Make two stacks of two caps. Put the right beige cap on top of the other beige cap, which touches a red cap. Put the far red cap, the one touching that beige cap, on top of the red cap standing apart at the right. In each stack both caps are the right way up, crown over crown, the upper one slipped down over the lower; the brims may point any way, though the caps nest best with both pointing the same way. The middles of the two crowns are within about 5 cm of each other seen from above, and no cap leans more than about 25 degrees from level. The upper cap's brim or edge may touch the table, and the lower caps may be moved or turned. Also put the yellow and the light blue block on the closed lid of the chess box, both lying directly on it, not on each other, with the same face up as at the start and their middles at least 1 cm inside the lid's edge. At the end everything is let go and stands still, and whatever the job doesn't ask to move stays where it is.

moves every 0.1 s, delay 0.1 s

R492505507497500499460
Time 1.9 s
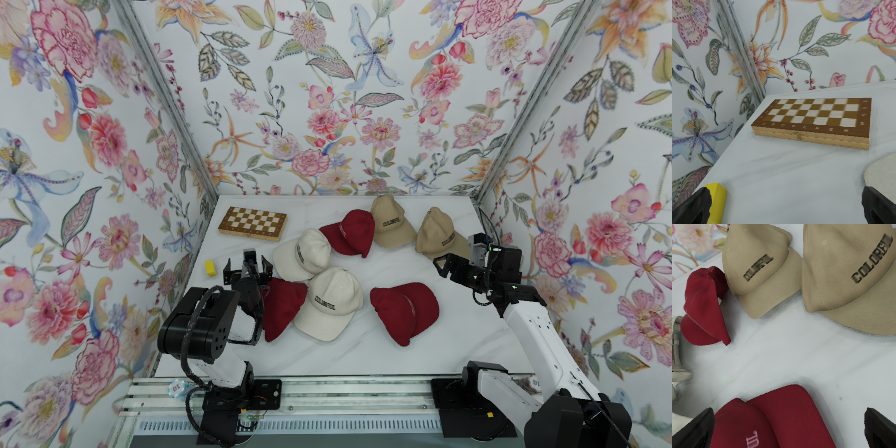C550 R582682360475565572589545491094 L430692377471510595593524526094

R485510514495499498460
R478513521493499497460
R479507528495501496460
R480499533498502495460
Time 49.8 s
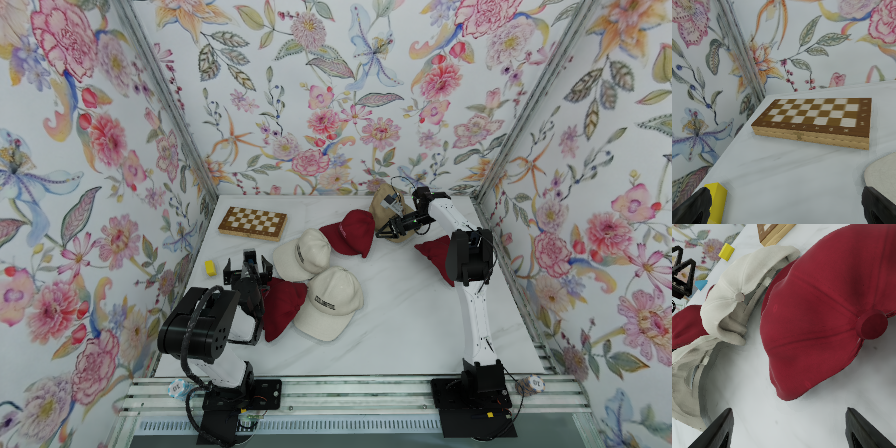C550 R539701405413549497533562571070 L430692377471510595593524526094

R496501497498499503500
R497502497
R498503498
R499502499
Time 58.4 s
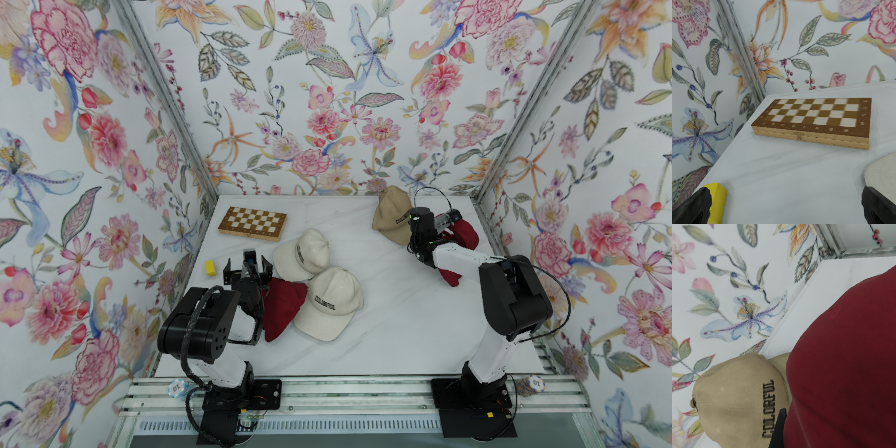C550 R581684409548539579549562439004 L430692377471510595593524526094

R537501492505537498497
R526513487504531497497
R517519483503524496497
R511516482503517496497
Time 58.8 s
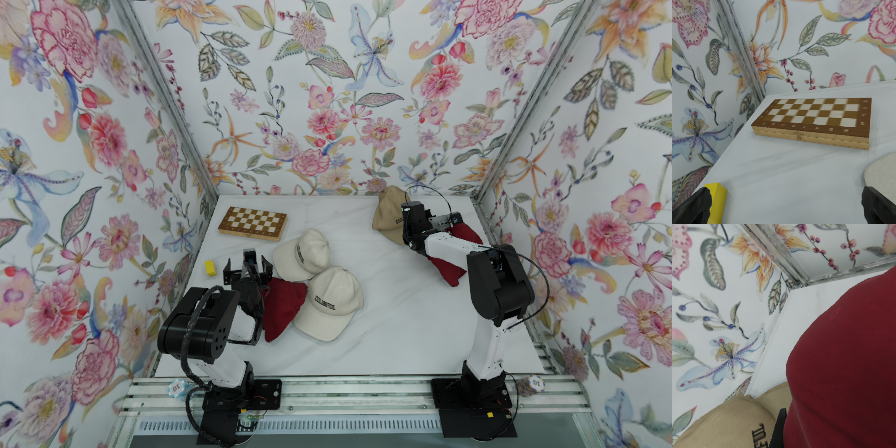C550 R587689410566538565531564430004 L430692377471510595593524526094

R505510484503512496498
R503507486503509496498
R502507486502508495498
R502509486501507495497
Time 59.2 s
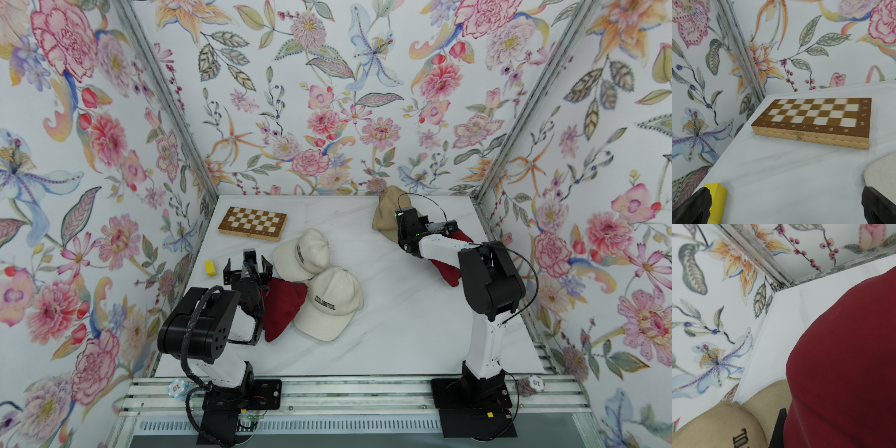C550 R586694409568538562527566430004 L430692377471510595593524526094

R504507487501507494498
R506506487501507494497
R506504488502507494498
R506505489502506495498
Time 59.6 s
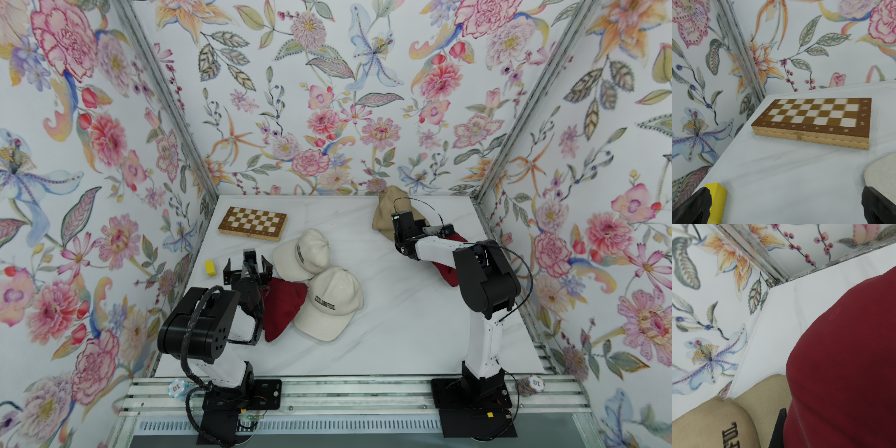C550 R585697408569538561527565429004 L430692377471510595593524526094

R505505489502506495497
R505503490502506495498
R505500490503506495498
R506499490502505495498
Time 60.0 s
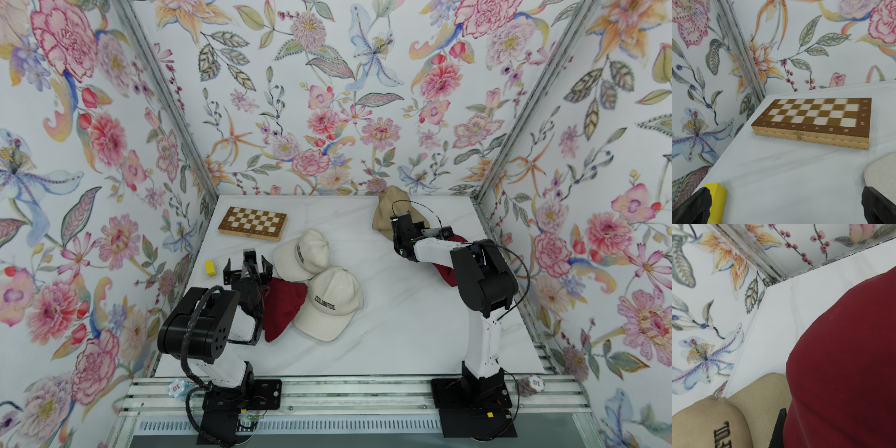C550 R584699407570538561527565429004 L430692377471510595593524526094

R506499491502505496497
R506499491502505496497
R505499491502505496498
R505499491501505496498
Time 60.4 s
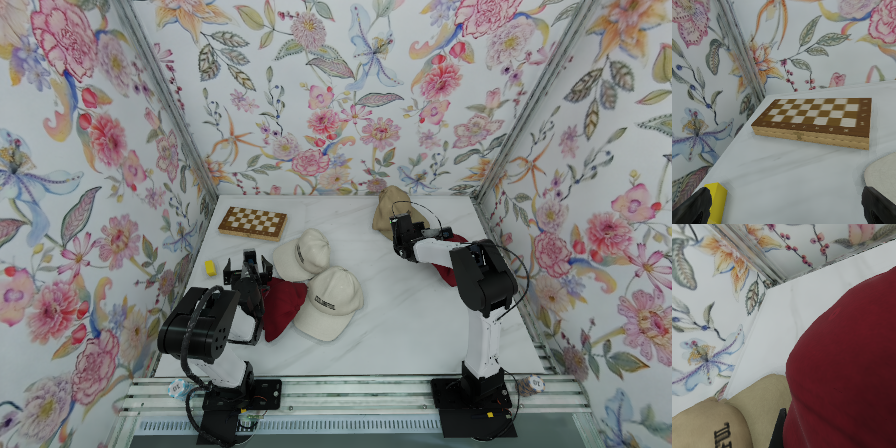C550 R585699407571536561527565429004 L430692377471510595593524526094

R505499493501504497498
R504499495500503497497
R503500497
R502500498
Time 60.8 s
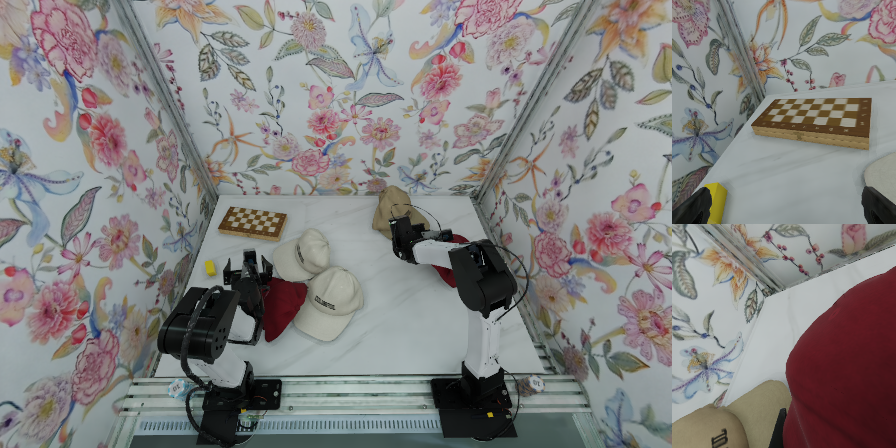C550 R586698405573534559526566430004 L430692377471510595593524526094

hold
hold
hold
R499500501499499500514 L488491501497498496468
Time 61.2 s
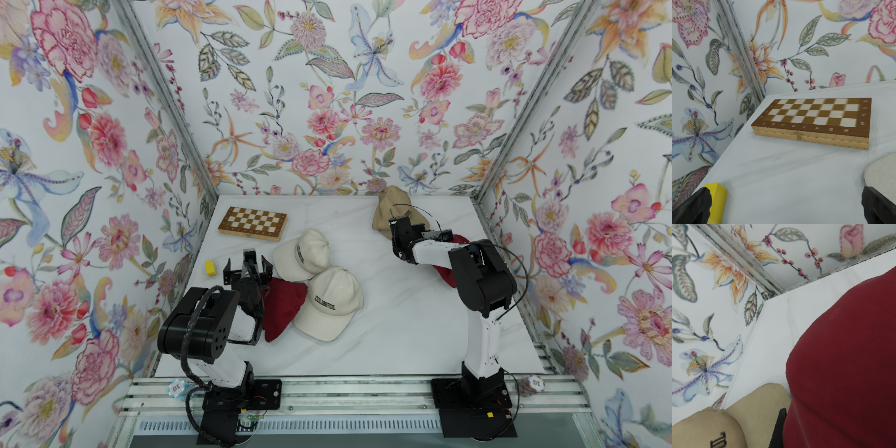C550 R586698405574533558526566430004 L430692377471510595593524526094

R499499502499499500509 L477483503493496493468
R493496497497495498505 L467481505490494489482
R486494493494490496500 L468494506486495487500
R481491488493487494500 L471525504479497486500
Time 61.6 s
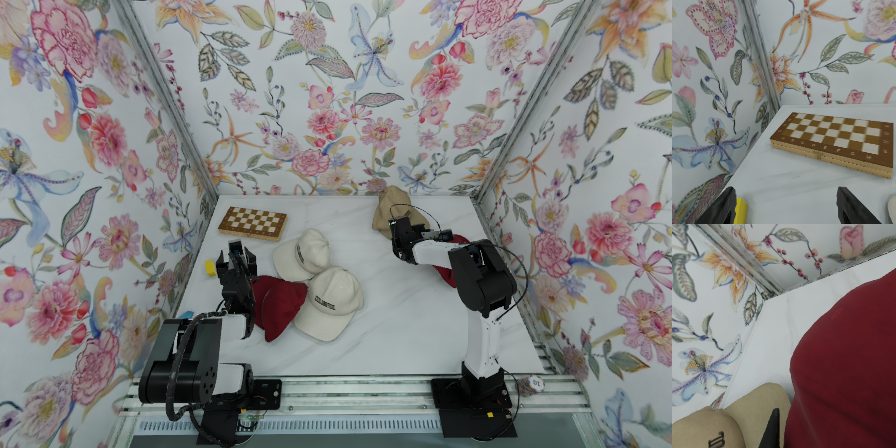C550 R585699404574533559530563428012 L420679379463509593592517535062

R479484488494485495500 L472542502476498485500
R479475492495484497500 L475543501479499485500
R478469495495483499500 L477538503483499486500
R481463499491483504500 L479536504486499487500
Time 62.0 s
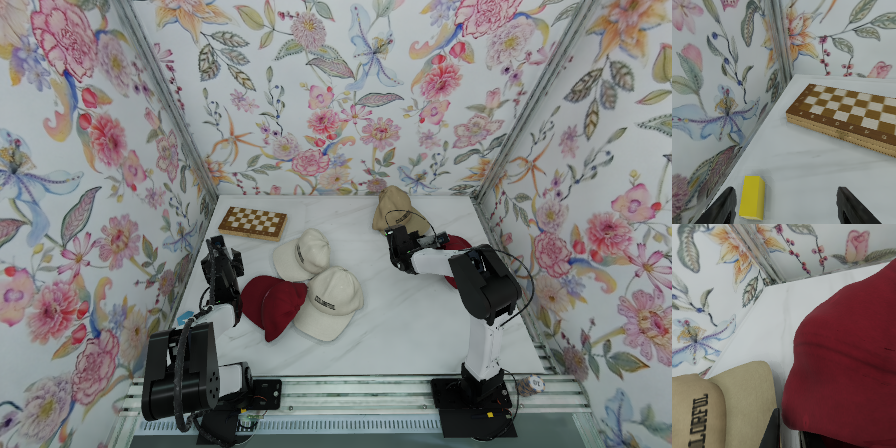C550 R580698398569534564543551426012 L409689379461532587592512537062

R484460500486483508500 L479534504488498488500
R486454501484485510540 L480529505491498488500
R488448502484486511540 L480525505492498489500
R492457500486488509540 L485517505495498491500
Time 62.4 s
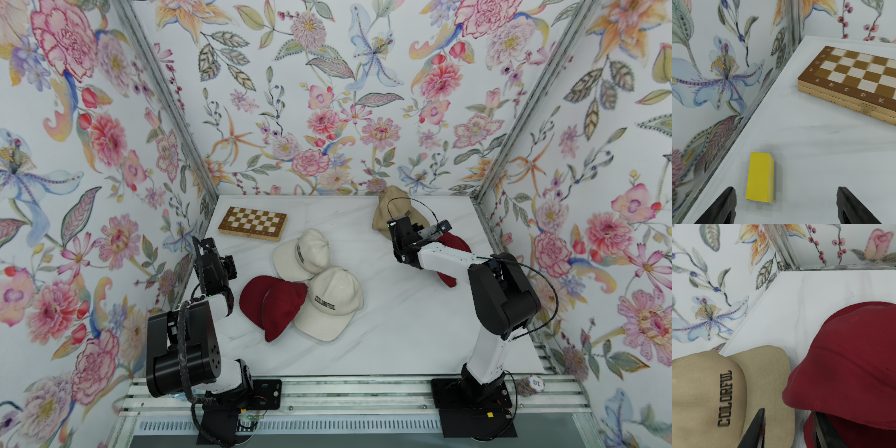C550 R575685398558545568551545426051 L401700379462546580592507540062

R497465496489492506519 L487515505495498492500
R499473494491494504510 L488515504495499493500
R498473496494495504500 L487515504495499493500
R499471498498496505500 L489513503496499494500
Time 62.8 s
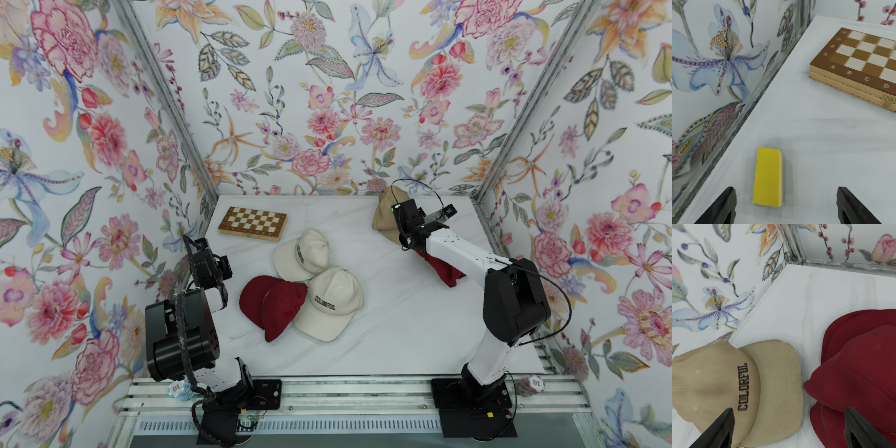C550 R575678397554553565553538424069 L397704380463552577591503542062

R499475499500497505500 L491512503497499495500
R500479500501498505500 L492511503497499495500
R500482501502498506500 L492509503497499496500
R499482502503498506500 L492508503497499496500
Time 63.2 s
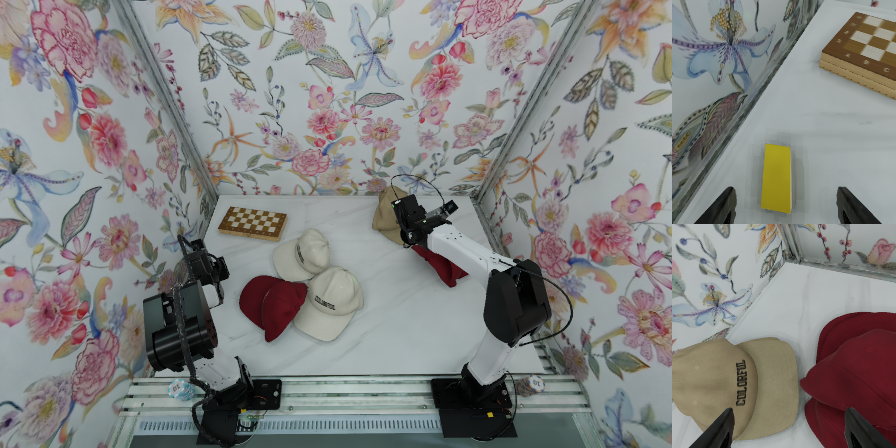C550 R575676396554555563554535424069 L394708380464556574590501543062

R499482503504498506500 L493507502498499496500
R499482503505498506500 L493508502498499496500
R499482503505499505500 L493509501497499496500
R498486503504499504500 L495507502498499497500
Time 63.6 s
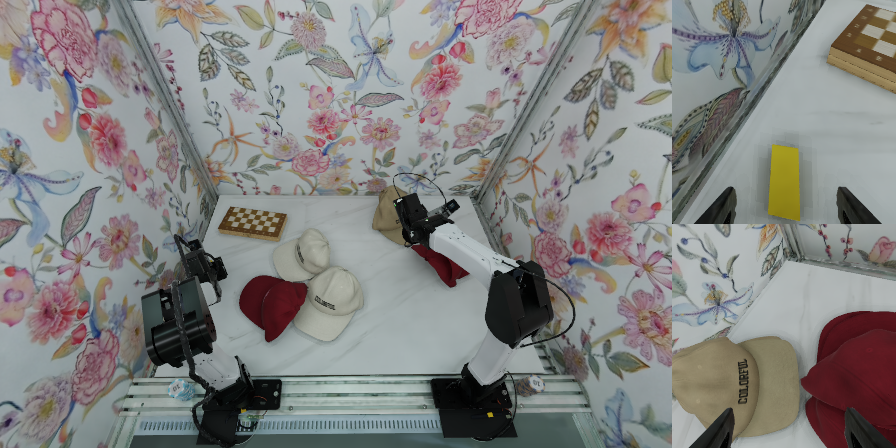C550 R575673396552556565554538425069 L392710381464558573590500544062

R498493503502499502500 L497504502499499497500
R499501502 L498503501
R500503501 L498502501
R500503500 L498502502
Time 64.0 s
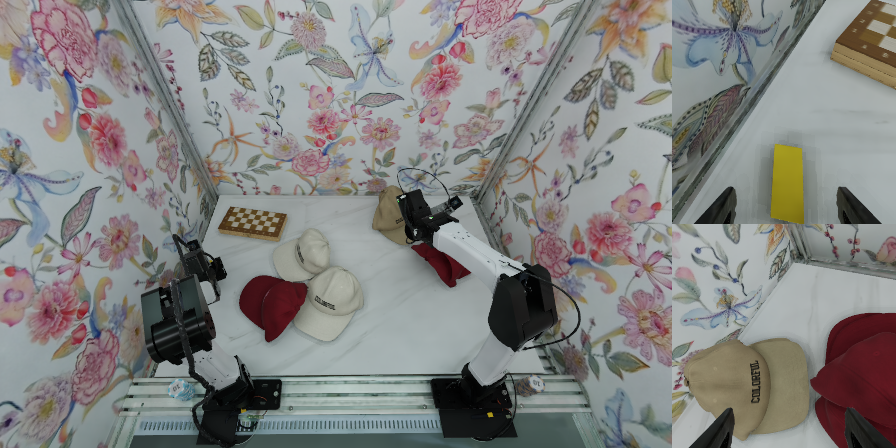C550 R575671397550556566554540426069 L392710381465559573590499544062

R500502500 L498502501
R500502500 L499501501
R500502500
R500502500
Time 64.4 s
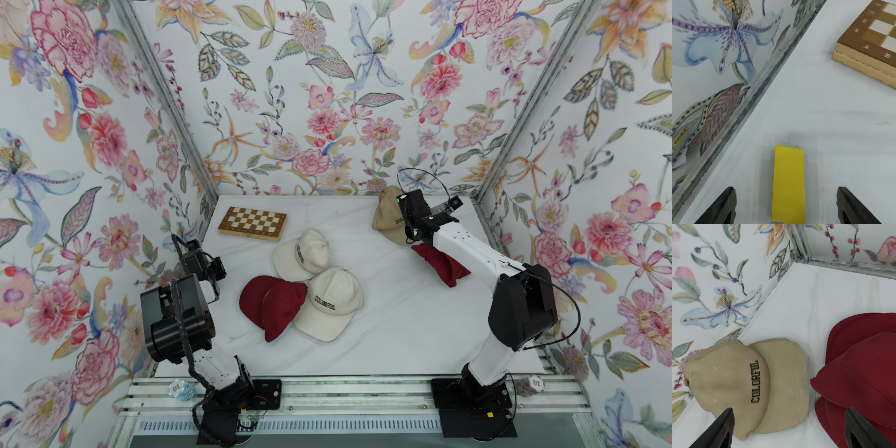C550 R575671397550556566554540426069 L392711381465560572589498545062

R500502500
R500502500
R500502500
R500503500
R500502500
R500503500
R500503500
R500503500
R500503500
R500503500
R501503500
R501503500
R500502500
R500502500
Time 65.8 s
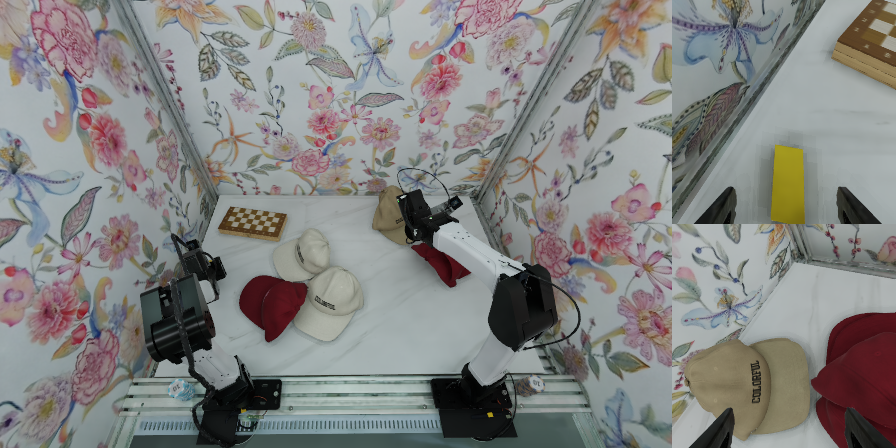C550 R574671397550555567554541426069 L392711381465560572589498545062

hold
hold
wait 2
L498510504500502501500
L497520507500504500500
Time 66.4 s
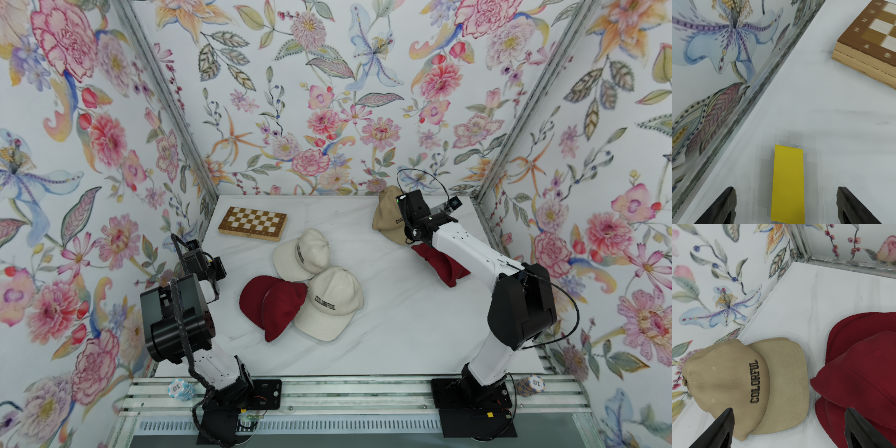C550 R575672397550556566554540426069 L392711381465560572589498545062

L497522508500503500500
L498514509502503502500
L498503511504503503500
L497500513505502504500
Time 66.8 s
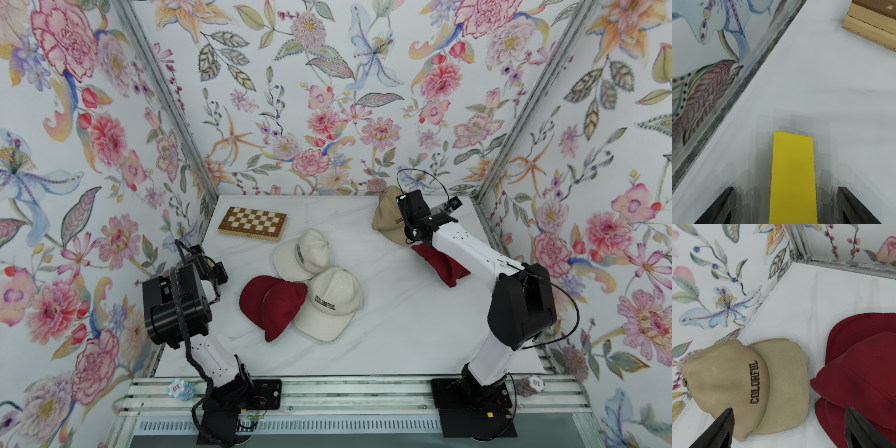C550 R575672397550555566554540426069 L391720382468563570590497544062

L498499510504502503460
L499497507503502503460
L500495505503502502460
L501496503502502502476
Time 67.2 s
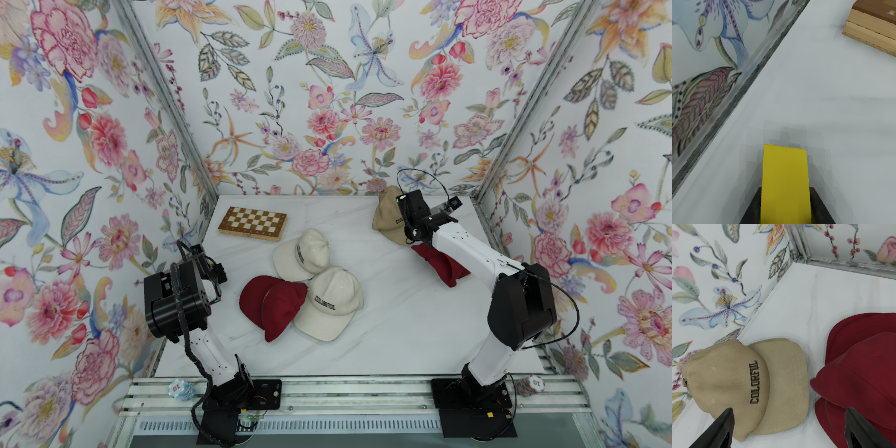C550 R575672397550555566554540426069 L390721383467562572590498543023

L501496503502502502477
L500496503502501502477
L501497502501501501477
L501485502
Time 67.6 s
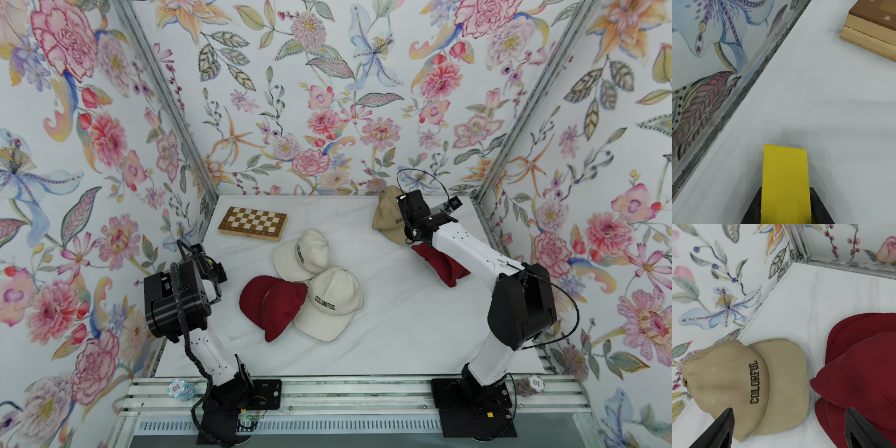C550 R575672397550555566554540426069 L390720384467560573590498543023

L502473502
L505463507
L507456512
L507471508
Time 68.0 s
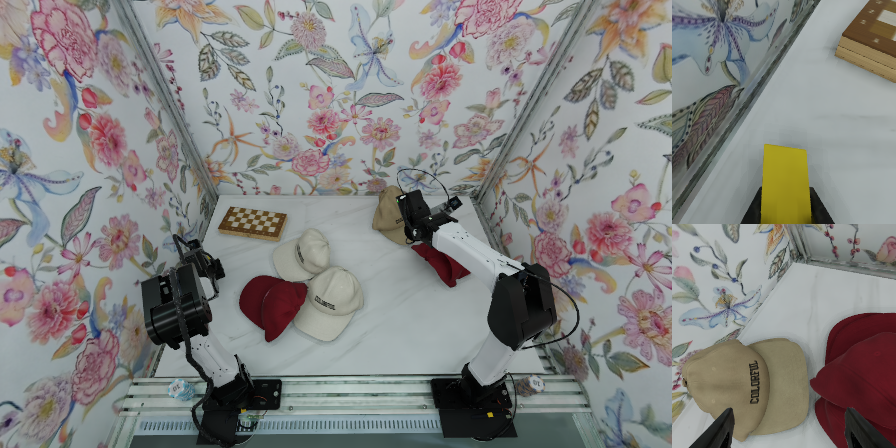C550 R575672397550555566554540426069 L390711387467558574591498542023

L508490501497499499490
L505503493496498498490
L503503493496498498490
L503501494498498498490
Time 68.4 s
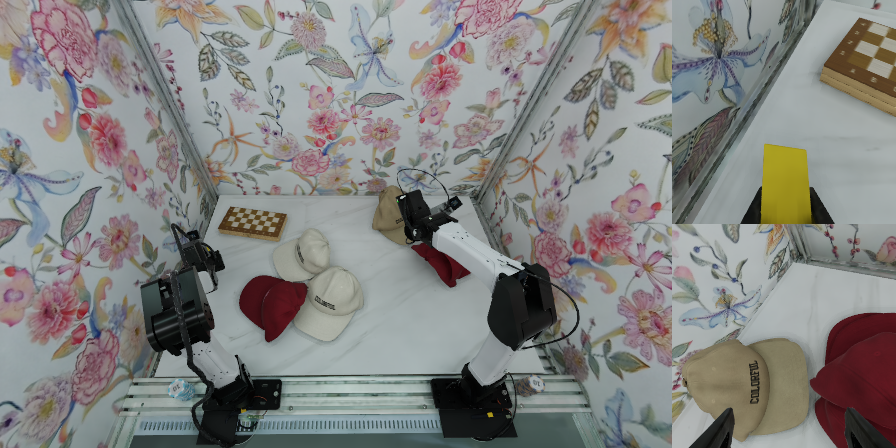C550 R575672397550555566554540426069 L391708389468559574591499540023

L502500495
L502498497
L502497498
L501498499
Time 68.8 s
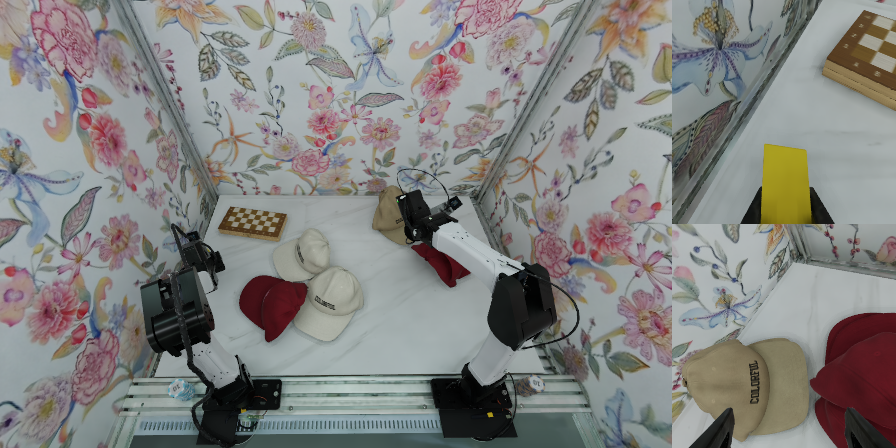C550 R575672397550555566554540426069 L391708388468560573591498542023

hold
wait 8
L504500511
L507499522
L509498532
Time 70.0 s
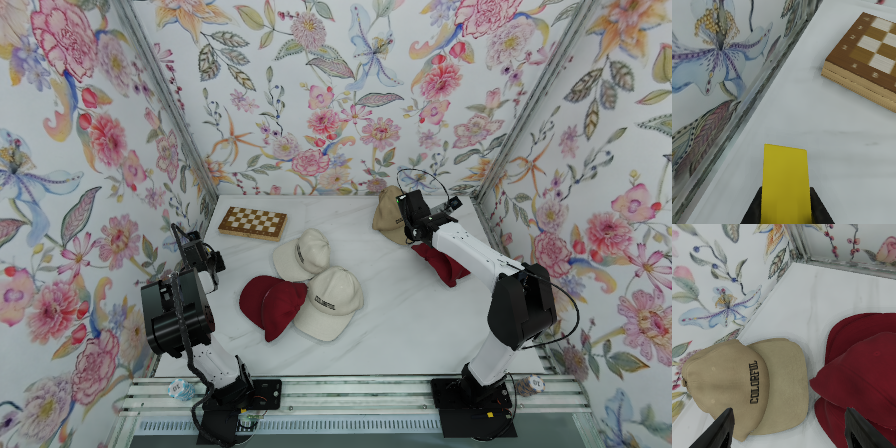C550 R575672397550555566554540426069 L393708389468560573591498542023

L509499538
L507500537
L507502536
L507502535
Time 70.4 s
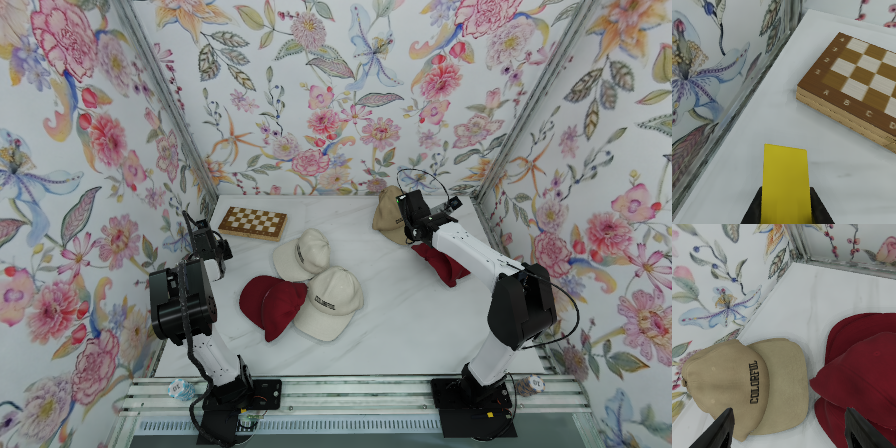C550 R575672397550555566554540426069 L397706401469559575592498540023

L507502535498498500490
L508502534497498500490
L508502534497498500490
L508503533497498499490
